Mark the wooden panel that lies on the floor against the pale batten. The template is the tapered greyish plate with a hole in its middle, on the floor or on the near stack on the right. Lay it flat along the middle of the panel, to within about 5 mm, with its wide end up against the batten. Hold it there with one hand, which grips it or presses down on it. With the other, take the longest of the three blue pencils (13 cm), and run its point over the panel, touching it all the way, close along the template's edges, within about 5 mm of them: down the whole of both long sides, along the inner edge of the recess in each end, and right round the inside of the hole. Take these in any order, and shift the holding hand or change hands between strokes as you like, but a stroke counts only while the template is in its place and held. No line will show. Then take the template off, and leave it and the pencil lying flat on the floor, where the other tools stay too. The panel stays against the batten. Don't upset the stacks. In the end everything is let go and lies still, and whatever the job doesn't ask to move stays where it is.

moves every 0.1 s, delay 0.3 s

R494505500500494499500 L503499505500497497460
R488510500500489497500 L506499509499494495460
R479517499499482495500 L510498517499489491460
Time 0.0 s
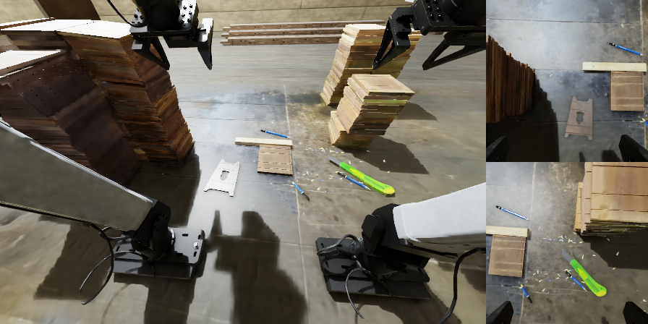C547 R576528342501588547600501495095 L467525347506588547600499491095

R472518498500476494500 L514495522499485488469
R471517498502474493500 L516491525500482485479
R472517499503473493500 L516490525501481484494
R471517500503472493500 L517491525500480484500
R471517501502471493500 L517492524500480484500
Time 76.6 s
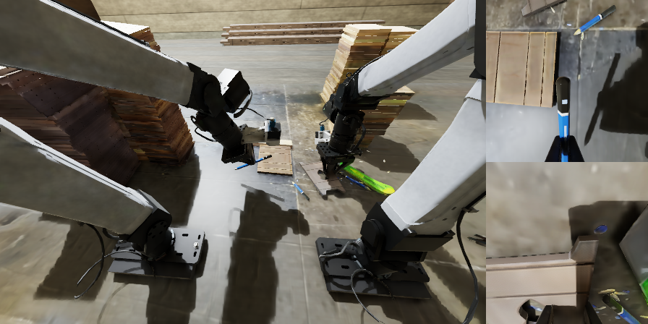C547 R565603333505599486599496510026 L502583328544589508495512401007

R495500501502496503490 L482514495494492529493
R495500500502496503490 L481515494494493529493
R496500500502496503490 L481516494494493529493
R496500500501496503490 L481516494494493529493
R496500500501496503490 L484517494496494522493
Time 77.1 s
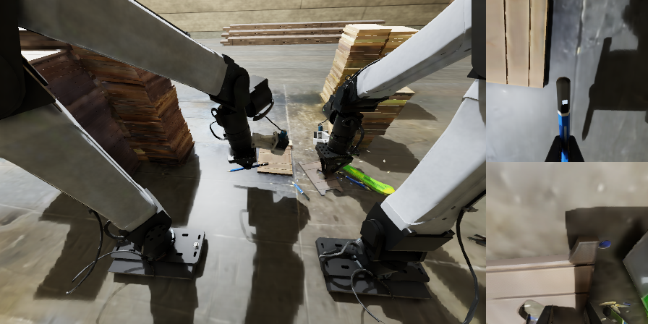C547 R565604334505599488599497513026 L499588328517598505498506400007

R495500500501496503490 L487516494497496515493
R495500500502496503490 L489514495498497509493
R496500501502496503490 L492513494498499507493
R496500500502496503490 L493514494498499506493
R496500500501496503490 L493514494498499506493
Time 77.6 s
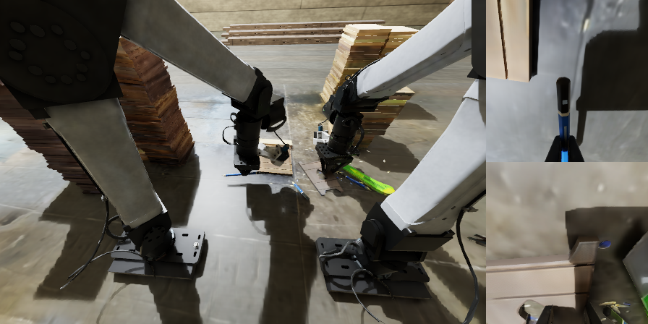C547 R565604334505599488599497513026 L496595328492600500504501400007

R495500500501496503490 L494513494498500505493
R495500500501496503490 L494514493498500505493
R496500500502496503490 L494514493498500505493
R496500501502496503490 L494512493497500505493
R496500500502496503490 L494508494497500505493
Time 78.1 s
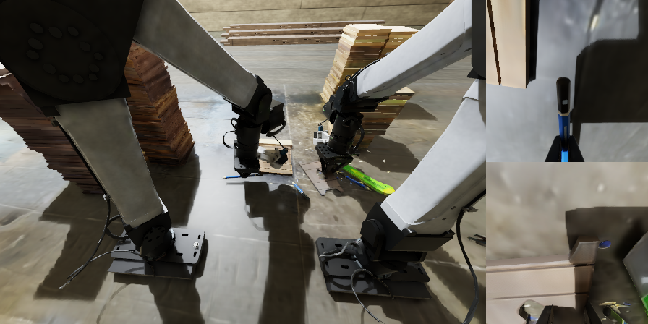C547 R565604334505599488599497513026 L496598328490600501505501400007

R495500500501496503490 L494506493498500505493
R495500500501496503490 L494505493498500506493
R496500500501496503490 L493505493497500506493
R496500500502496503490 L493505492497500506493
R496500501502496503490 L494503493497500505493
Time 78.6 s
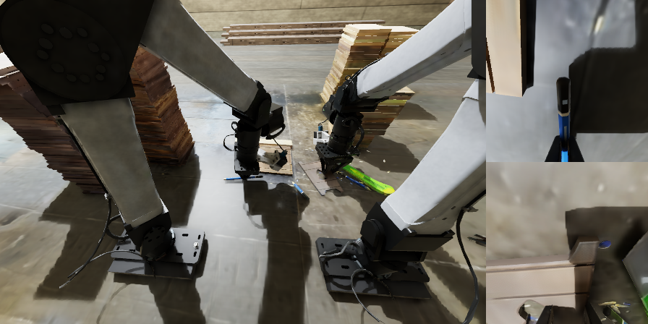C547 R565604334505599488599497513026 L496600328491600501505502400007

R496500501502496503490 L495501495498500503493
R495500500501496503490 L497500497
R495500500501496503490 L498500498
R496500500501496503490
R496500500502496503490
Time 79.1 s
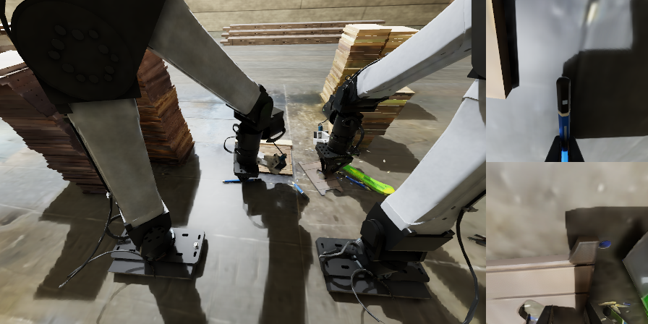C547 R565604334505599488599497513026 L494602327487599499505500400007

R496500501502496503490
R495500501502496503490
R496499500501496503518 L500498500500500500533
R498497500501496503518 L501497500500500500533
R497484500501496503516 L501483500500500500523
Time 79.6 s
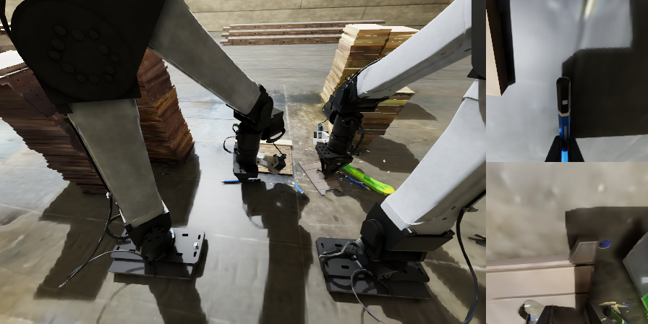C547 R565604334505599488599497513026 L494602326486599499505499400007

R493471500501496505500 L501470501
R492449500501496505500 L503449503
R493429501502496505500 L503432504502500498500
R493438500503496505500 L501444502502500498500
R493458493501496505500 L497466498
